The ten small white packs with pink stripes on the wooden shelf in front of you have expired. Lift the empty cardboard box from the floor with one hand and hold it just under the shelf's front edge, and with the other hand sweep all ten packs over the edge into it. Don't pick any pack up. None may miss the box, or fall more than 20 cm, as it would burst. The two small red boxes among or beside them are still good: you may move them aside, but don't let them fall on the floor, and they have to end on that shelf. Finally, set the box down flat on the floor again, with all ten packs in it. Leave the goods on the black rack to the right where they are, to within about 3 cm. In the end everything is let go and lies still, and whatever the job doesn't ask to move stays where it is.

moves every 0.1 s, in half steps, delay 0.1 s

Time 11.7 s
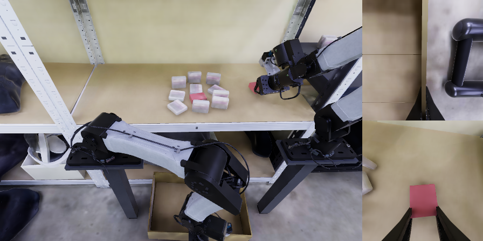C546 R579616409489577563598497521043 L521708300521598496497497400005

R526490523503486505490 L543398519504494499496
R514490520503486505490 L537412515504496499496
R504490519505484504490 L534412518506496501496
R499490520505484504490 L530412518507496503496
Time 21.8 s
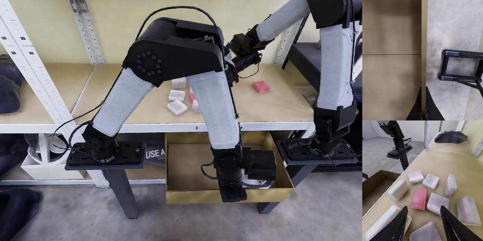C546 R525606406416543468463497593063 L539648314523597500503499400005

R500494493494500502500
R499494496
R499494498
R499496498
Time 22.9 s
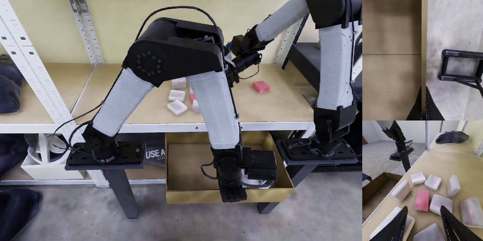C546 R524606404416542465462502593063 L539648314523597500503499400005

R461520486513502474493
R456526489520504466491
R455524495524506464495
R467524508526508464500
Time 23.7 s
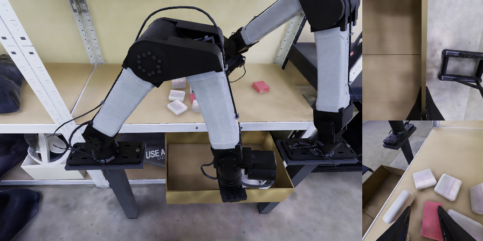C546 R513614395432565465459507591053 L539648314523597500503499400005

R502530528531508457500
R511530526527508454500
R514530524524508454500
R516530523522508455500
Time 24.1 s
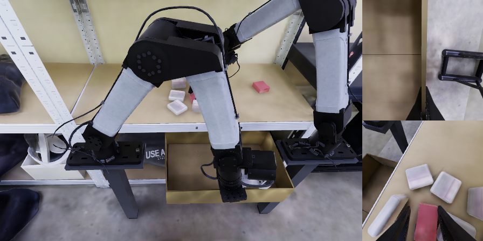C546 R511616396444579474459501591053 L539648314523597500503499400005

R517534520520508455500
R518530522516508464474
R519524521512508472474
R519518521509508482486
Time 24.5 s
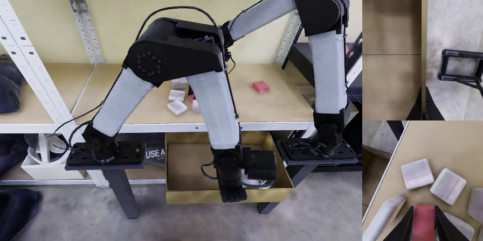C546 R510618396456587480459501591037 L539648314523597500503499400005

R519518521507508485495
R518516519506508488495
R518516519505508489495
R514512517502506499505
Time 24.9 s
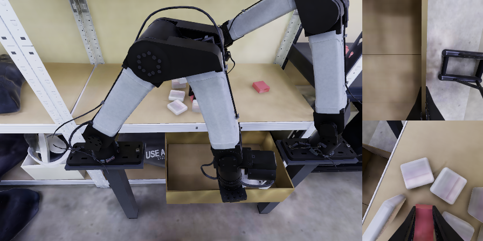C546 R510618396457588480460501592033 L539648314523597500503499400005

R509506513499506508500
R507498510492504523500
R504490509486504536500
R497480507483504546500
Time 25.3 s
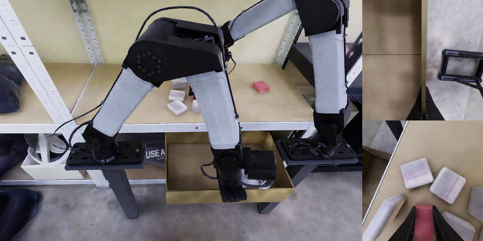C546 R510618396455587479461502592033 L539648314523597500503499400005

R490468507485504552500
R472456505490504548500
R453446506494506543500
R435442504498512536500
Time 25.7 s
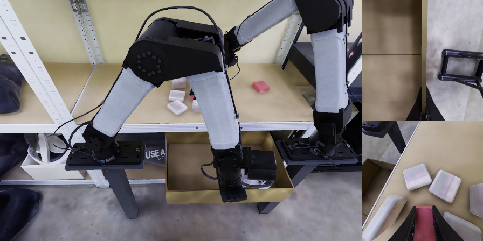C546 R511618396440575472464506593032 L539648314523597500503499400005

R421438506501516533500
R411446506504526524500
R405452510508534514500
R407456521511542505500
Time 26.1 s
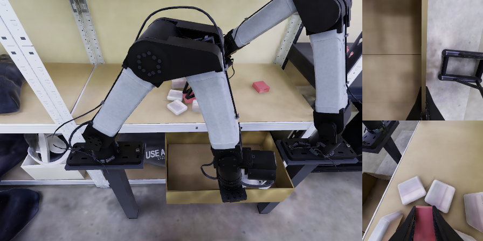C546 R502616396433570476474508596032 L539648314523597500503499400005

R411458533514548500500
R413456543515548494500
R411456550518548490500
R421466548515544482500
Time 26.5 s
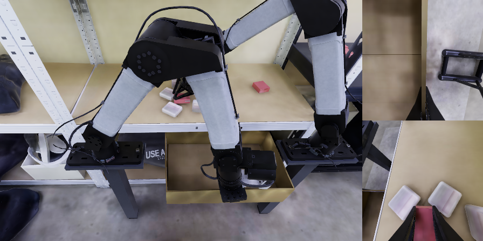C546 R493615395436576488491508599032 L539648314523597500503499400005

R440486537508544470500
R451500527503544466500
R456506524500544466500
R459510519499538471500
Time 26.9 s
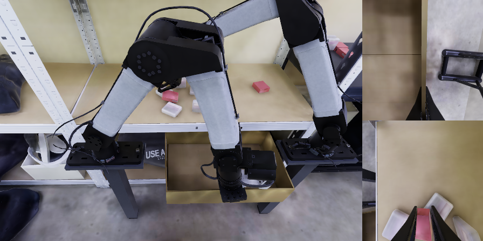C546 R478611400446584506513502599028 L539648314523597500503499400005

R467514516500532478500
R475514513499528484500
R500500500500500500500
R500500500500500500500
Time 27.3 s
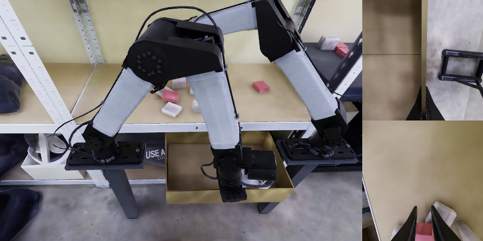C546 R472614401458590510527501596028 L539648314523597500503499400005

R500494500
R483472507506498508500
R481470511505498511500
R481470511506498513500
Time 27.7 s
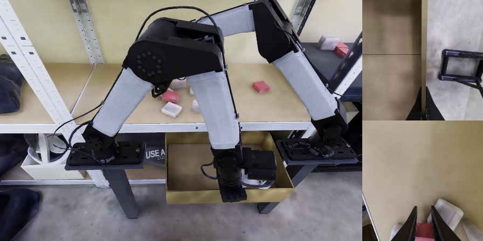C546 R475617400462592509527502596028 L539648314523597500503499400005

R481472511506498513500
R481472511506498513500
R482466510510498518514
R485462510512498524500
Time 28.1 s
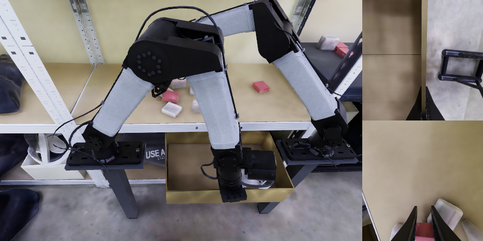C546 R474617400461592509527502596031 L539648314523597500503499400005

R492454506515498536500
R495438506518498546492
R496428508522500556500
R486418515524500566500
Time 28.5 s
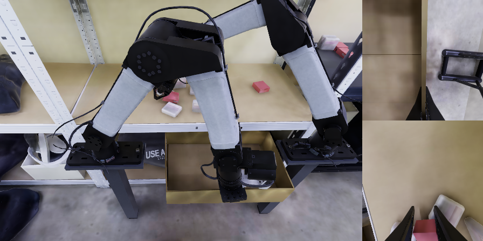C546 R477617398454588512527501596036 L539648314523597500503499400005

R491412518525500570509
R498410518524498573509
R516414516524498573511
R531416513525498575506
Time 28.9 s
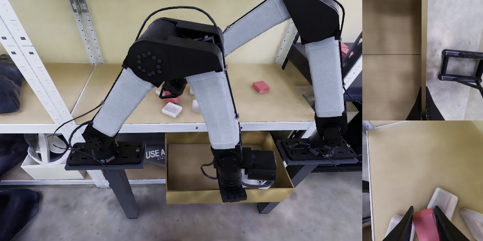C546 R482615398438577518527499596042 L539648314523597500503499400005

R543418509524498569510
R540416509521498561507
R530414508519498555500
R513414508518496546500
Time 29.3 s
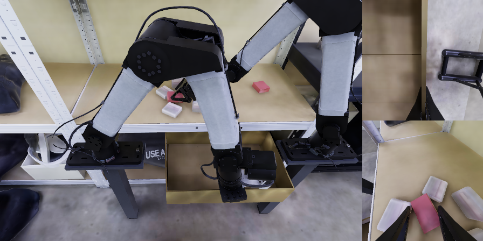C546 R494614397423559524529500596054 L539648314523597500503499400005

R512424504516496537500
R516434501513496530500
R519442499510496525500
R517448500509496520500
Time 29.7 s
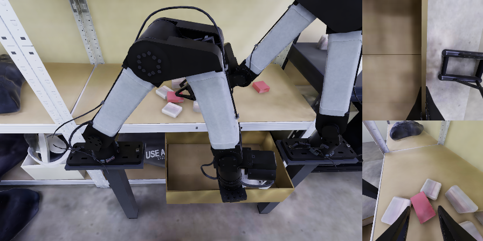C546 R497610398417549526529500596054 L539648314523597500503499400005

R512452499508496519500
R513456498509496516506
R515458497508496514506
R518460497508496514500
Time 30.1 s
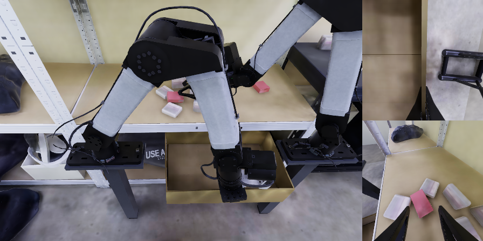C546 R500608398416547526529500596058 L539648314523597500503499400005

R515460497509496513500
R510464498509496513500
R503464498509496513500
R502464499509496513500
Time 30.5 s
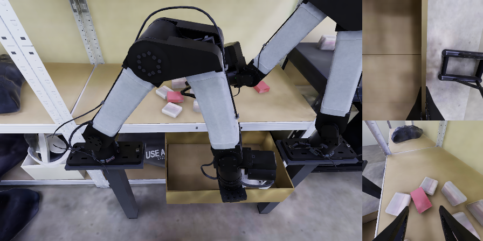C546 R502608398416547526530501596059 L539648314523597500503499400005

R502464499509496513500
R502464499509496513500
R500466500510496510500
R497474502507498507500
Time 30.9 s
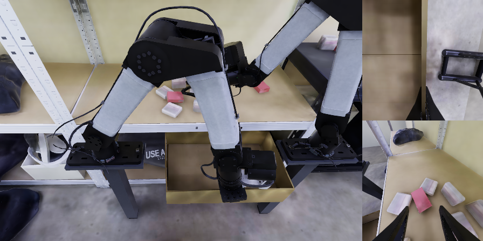C546 R502606397414544526529500596059 L539648314523597500503499400005

R498486501505498504500
hold
R502504499
R502506499
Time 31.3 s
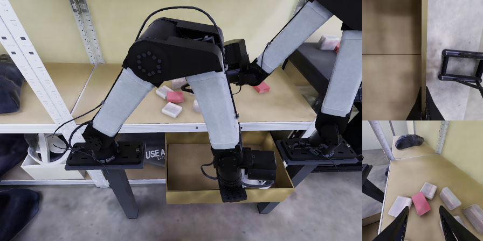C546 R502602398413541526528499596059 L539648314523597500503499400005

R500504500
R500504500
hold
R500504500
R500504500
R500504500
R500504500
R498508501498494497500
R496514501498486494500
R491524504498470490500
R482536505497458485500
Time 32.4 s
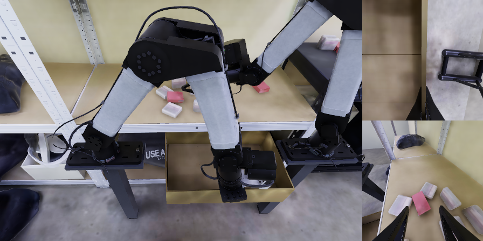C546 R502602398412541524525497597059 L539648314523597500503499400005

R478548503493448480500
R483562490491444477500
R488568479487442475500
R493568476486440473500
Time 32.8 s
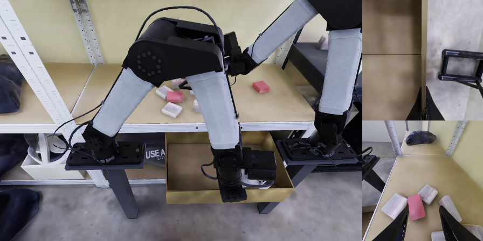C546 R498604402411545507504494600059 L539648314523597500503499400005

R489572471486454473500
R486576466484468474500
R486580459484480474500
R484578463486488476500
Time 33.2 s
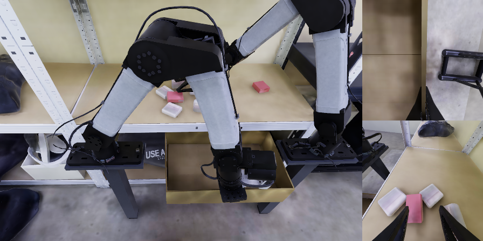C546 R495609403415551491486493599059 L539648314523597500503499400005

R484560467489492481466
R491544477491496484466
R498534490494498487481
R501534494492500489500
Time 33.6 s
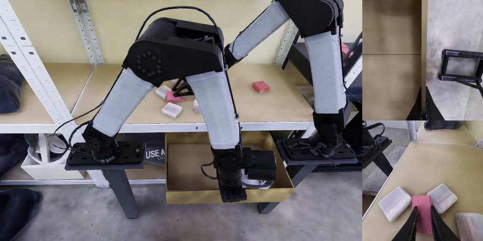C546 R492615399418555485480497598026 L539648314523597500503499400005

R504534495491500487500
R503532493491500487500
R503516493490502490500
R503500493493504493500
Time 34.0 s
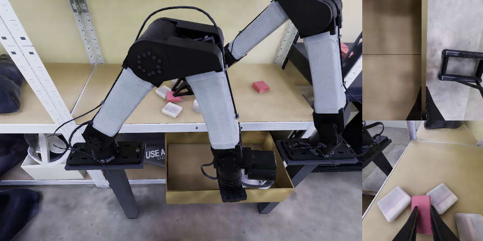C546 R492615399418556485480497598026 L539648314523597500503499400005

R498474494493508497500
R495452493492512499500
R483442493492518499500
R471432496496522501500
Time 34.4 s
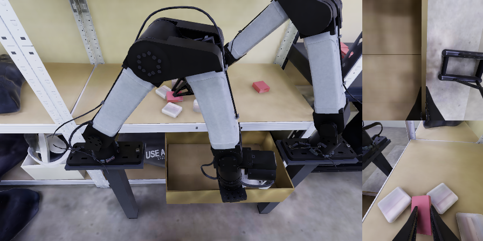C546 R492615399419557485482500598026 L539648314523597500503499400005

R453442496496526498500
R441454502498530497500
R424462509499538496500
R414470513498544494500
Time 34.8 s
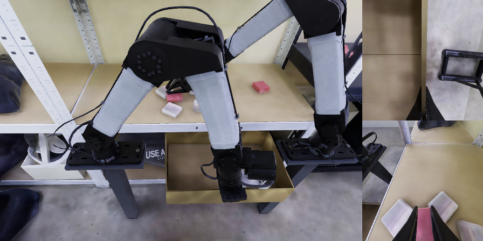C546 R486610397420559491489501599026 L539648314523597500503499400005

R427484517497542492500
R428502519494546487500
R430518519491550484500
R435520519491548484500
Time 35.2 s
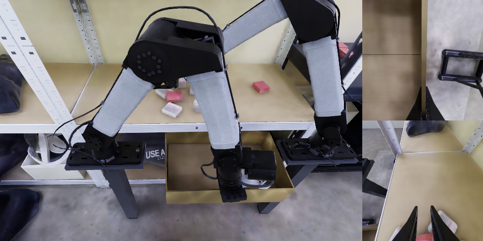C546 R471605398420560506506498600026 L539648314523597500503499400005

R439522513491546484500
R447524515491542484500
R452532519491542484500
R461540517491538484500
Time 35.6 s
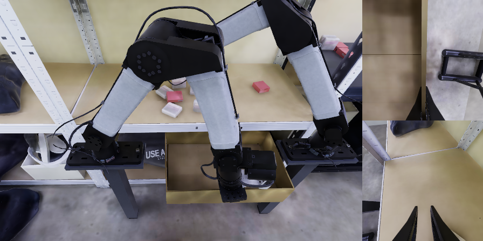C546 R460606398425564516521499598026 L539648314523597500503499400005

R476538512492530486500
R484538509492526486500
R487532509494524487500
R484526509496522491500
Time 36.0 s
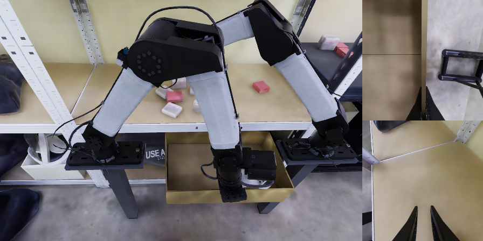C546 R453610399431569524532499595026 L539648314523597500503499400005

R487526506497518492500
R492524503495516493500
R492524503495514493500
R491520504497514495500
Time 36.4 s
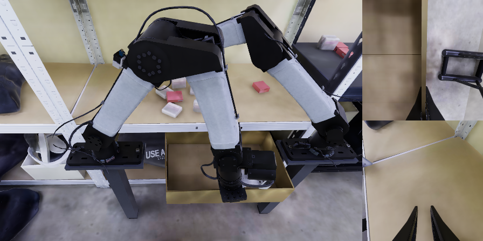C546 R450613400435571527538499593026 L539648314523597500503499400005

R488520504497514495500
R491520501497514495500
R496518501497512495500
R500516500498510497500
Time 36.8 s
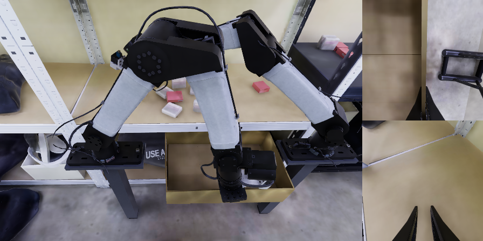C546 R448614400437572529541499591026 L539648314523597500503499400005

R501512502498508497500
R501510502499508498500
R500508503499508498500
R500508503499508498500
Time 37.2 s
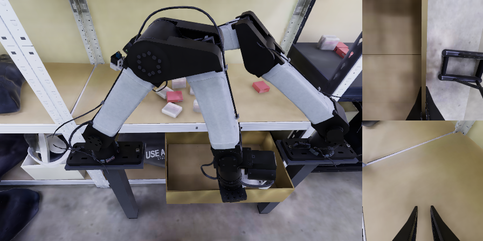C546 R448615400438573529541499591026 L539648314523597500503499400005

R498508501499506498500
R500506500
hold
hold
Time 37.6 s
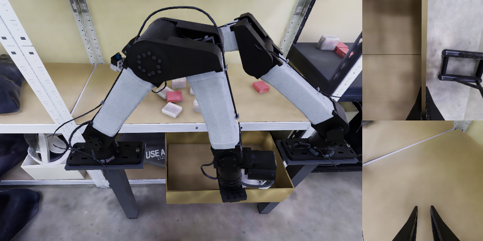C546 R448616400440574530544499590026 L539648314523597500503499400005

hold
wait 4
R507494500501496502504
R514490500502494503500
R530480498503490508512
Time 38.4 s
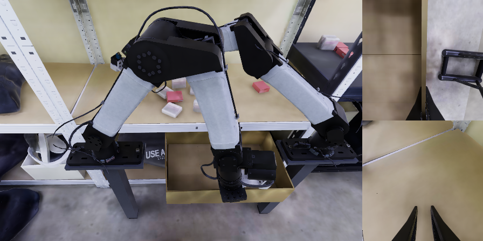C546 R448616400440574530544499590027 L539648314523597500503499400005

R538460498505484514509
R536416502510478525516
R536402506511474529511
R534394510511472534517
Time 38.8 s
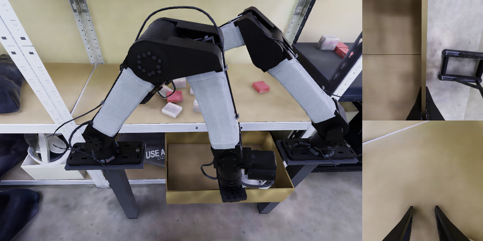C546 R457621398442577527541499591045 L539648314523597500503499400005

R531392510512470535512
R533398506512466535507
R537408501511462534500
R551420496510454535500
